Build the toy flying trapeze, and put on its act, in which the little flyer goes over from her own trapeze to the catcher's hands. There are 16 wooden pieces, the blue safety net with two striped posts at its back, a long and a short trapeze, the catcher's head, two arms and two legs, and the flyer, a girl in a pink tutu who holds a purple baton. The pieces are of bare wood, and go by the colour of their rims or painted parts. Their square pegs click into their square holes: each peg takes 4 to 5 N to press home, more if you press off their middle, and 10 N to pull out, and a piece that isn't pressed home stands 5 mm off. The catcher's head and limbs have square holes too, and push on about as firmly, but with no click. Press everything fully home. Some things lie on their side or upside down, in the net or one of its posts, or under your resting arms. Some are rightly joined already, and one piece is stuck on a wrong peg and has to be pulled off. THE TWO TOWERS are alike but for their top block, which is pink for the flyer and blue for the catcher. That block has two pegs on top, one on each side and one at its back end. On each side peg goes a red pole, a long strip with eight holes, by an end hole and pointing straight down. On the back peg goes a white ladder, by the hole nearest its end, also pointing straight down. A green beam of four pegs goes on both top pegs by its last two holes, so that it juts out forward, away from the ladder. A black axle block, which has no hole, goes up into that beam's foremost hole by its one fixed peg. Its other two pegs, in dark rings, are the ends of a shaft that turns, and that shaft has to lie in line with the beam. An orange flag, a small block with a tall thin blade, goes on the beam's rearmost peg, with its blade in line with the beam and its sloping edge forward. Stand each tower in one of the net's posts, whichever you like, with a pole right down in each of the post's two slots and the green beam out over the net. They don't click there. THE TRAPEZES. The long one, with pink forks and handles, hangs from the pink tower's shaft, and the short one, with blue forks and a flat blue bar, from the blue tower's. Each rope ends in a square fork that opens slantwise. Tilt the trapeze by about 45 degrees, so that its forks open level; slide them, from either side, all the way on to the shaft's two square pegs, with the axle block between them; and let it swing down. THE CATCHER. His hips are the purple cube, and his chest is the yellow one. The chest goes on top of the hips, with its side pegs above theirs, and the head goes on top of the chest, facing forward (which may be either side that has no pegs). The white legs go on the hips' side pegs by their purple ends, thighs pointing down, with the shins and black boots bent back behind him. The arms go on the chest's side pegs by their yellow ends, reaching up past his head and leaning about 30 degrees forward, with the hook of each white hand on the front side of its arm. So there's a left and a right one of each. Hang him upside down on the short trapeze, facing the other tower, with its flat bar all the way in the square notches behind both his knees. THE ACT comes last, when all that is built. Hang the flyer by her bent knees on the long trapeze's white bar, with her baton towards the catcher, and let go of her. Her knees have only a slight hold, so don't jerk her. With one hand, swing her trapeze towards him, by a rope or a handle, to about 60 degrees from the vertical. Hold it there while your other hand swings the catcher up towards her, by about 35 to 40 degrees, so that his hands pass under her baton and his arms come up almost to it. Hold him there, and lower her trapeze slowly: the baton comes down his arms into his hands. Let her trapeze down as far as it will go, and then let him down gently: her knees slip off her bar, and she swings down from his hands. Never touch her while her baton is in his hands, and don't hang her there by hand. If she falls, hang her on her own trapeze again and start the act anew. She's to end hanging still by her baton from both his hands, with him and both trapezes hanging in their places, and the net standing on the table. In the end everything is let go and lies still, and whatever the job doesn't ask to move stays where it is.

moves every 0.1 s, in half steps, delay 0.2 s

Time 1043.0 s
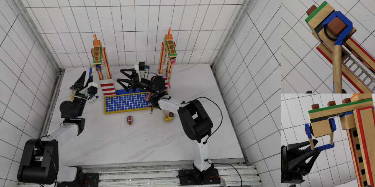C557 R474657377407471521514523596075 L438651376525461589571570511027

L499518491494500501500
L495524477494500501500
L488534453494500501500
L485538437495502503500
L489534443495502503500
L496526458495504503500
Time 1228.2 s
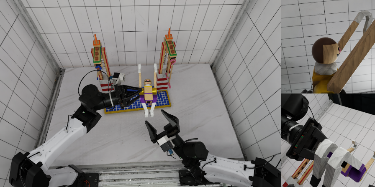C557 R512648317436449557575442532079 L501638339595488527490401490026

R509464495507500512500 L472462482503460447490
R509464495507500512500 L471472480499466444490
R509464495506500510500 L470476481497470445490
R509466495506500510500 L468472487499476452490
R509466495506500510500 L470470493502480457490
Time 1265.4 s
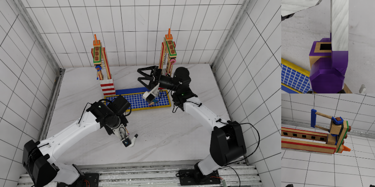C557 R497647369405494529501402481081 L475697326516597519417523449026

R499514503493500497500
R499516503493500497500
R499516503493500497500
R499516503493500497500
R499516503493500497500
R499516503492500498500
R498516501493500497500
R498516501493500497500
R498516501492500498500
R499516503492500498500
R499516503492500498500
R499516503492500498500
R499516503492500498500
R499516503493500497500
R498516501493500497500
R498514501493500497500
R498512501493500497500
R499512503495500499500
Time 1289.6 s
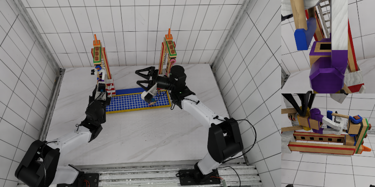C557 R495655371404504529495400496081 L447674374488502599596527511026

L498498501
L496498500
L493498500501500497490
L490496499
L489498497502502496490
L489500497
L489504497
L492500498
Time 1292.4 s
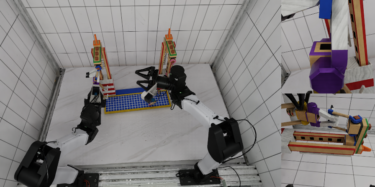C557 R495655371404504529495400496081 L441677373489499599596524511026

L502516503
L502516503
L502518503
L502518503
L502518503
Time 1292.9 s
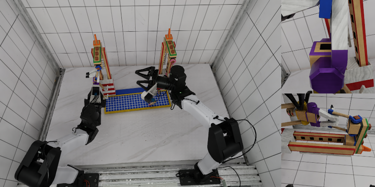C557 R495655371404504529495400496081 L441677373489499599597524511026

L502518503
L502518503
L502518503
L502516503
L501510502
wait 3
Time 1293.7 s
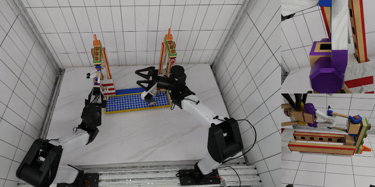C557 R495655371404504529495400496081 L442679373489500599596524511027

L500502500500502500522
L500502500500502500522
L500502500500500500519
L500512500
L498516501493498504500
L498518501491498505500
L499522494491498505500
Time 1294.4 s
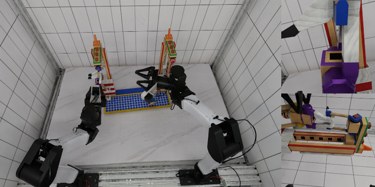C557 R495655371404504529495400496081 L442677373490496599597522511047

L500522484491498505500
L501522471491498505500
L502520461490498504500
L504514446491498505500
L504516434491498505500
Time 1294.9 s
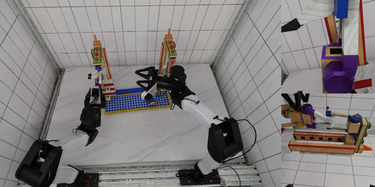C557 R495655371404504529495400496081 L442678370490496599597522511047

L502524442487498506500
L500530458485496507500
R499500503497502502500 L498534478485496509500
R499498505492506502500 L500542488483496510500
R497500514480514503500 L500540496483496510500
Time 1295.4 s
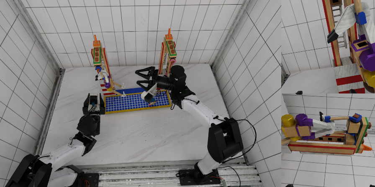C557 R495655372404504529495400497081 L443675361490493599598519511047

R494502518470520504500 L502534496485498509500
R495504522459526506492 L502534496485498509500
R497502525455532507492 L502532496485500509500
R501500525453536508492 L503532498485500509500
R504494526452536510500 L503530498486500508500
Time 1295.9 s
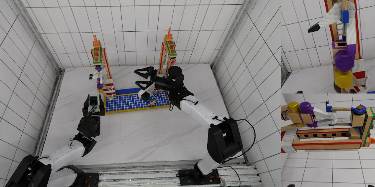C557 R493658374408509539497401516073 L442676360489494599597520512047

R507488524455538511494 L502530496486500508500
R509484523456540513500 L502528496486500508500
R511488519457540514494 L502528496486500508500
R512492516458540516500 L502528496488500507500
R515496517458542516495 L502528496488498507500
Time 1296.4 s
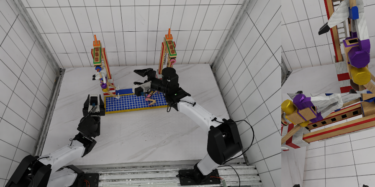C557 R493661377417518553506409540065 L442676360489495599597520512047

R516496514461542517500 L502528496488498507500
R519496512461544517495 L502528496488500507500
R521496511464546517500 L503528498488500507500
R522496510465546519494 L503528498488500507500
R524496509468548520500 L502528496488500507500
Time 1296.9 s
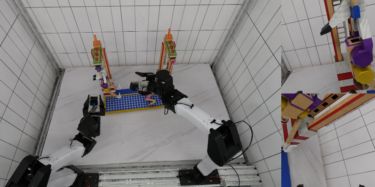C557 R494668379432530567525424560057 L442676360489495599597520512047

R527500507469548522494 L502528496488500507500
R529500506470550520500 L502528496488500507500
R531502505473552521495 L502528496488500507500
R533506504475552520500 L502528496488500507500
R536510501478554521494 L503524498488500507500
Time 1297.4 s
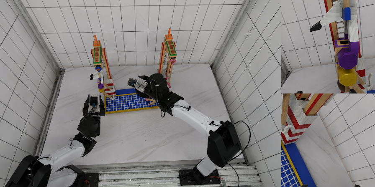C557 R496674379449540576548440564049 L442677360489496599597521512047

R539514502479556520500 L503518498491500505500
R539522499481558519494 L502512499493500504500
R541530498481558519500 L500506500
R544540499484560517494 L499504498
R546550498486560516495
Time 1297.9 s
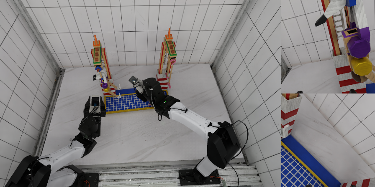C557 R501678378469546583572454552040 L443679360490500599597523510047

R547564497488562512495
R549576496490562511500
R555578497494564509500
R557576498498564508500
R560576503504562507500
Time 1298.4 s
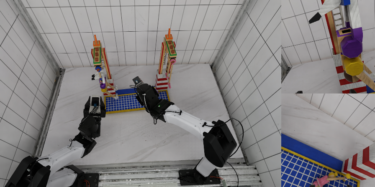C557 R507688376495549587589462527035 L443679360490500599597524510047

R558574507508558505500
R549560507507546503500
R540542515508536502500
R531528521511528503500
R528526523510522501500
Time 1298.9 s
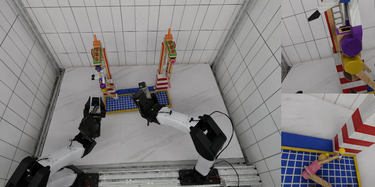C557 R514700377516549585593464503034 L443680360489501599596524510047

R525526522507518500500
R526524519506516499500
R523518519503514498500
R520518518503512498500
R519516519503510498500
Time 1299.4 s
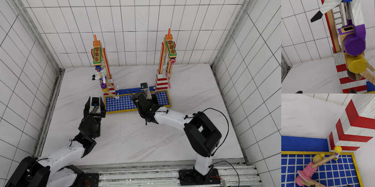C557 R516704380522547586594465495034 L443680360489501599596524510047

R518512522503510498500
R515510521503508498500
R512508516502508496500
R510502513503506498500
R509498511503506498500
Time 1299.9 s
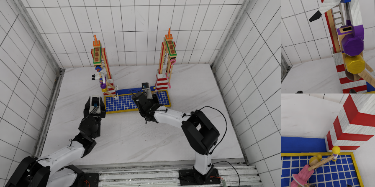C557 R518707382524547585593465493034 L443680360489501599596524510047

R509498511503506498500
R509498511502506496500
R509498511502506496500
R509498511502506496500
R509498511503506498500
R509498511502506496500
R508498509
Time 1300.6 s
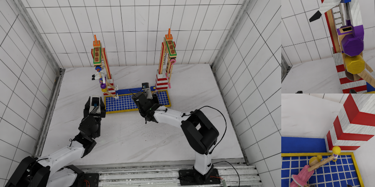C557 R518707382524547585593465493034 L443680360489501599597524510047

R505494509
R505494509
R505494509
R504496507
R504496507
R504496507
R504496507
R504496507
R506498506
R507500503
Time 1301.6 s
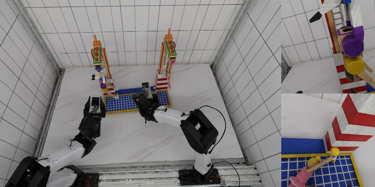C557 R518707383525546585593464491034 L443679360489501599597524510047

R505502501
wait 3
R505506509
R510512520
R514518534500502500500
R511518540
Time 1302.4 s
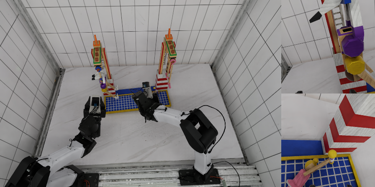C557 R521708384528546584592463489034 L443679360489501599597524510047

R503512536
R495508531501496506500
R491504527501494506500
R489502521501494506500
R490506518500494504500
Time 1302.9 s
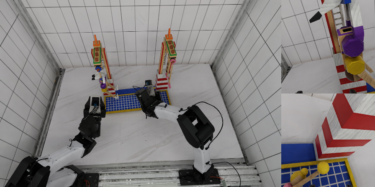C557 R524711390531545584592462487034 L443679360489501599597524510047

R492506517500494504500
R491506520500494504500
R494506520500494504500
R492506521500494504500
R491504515500494504500
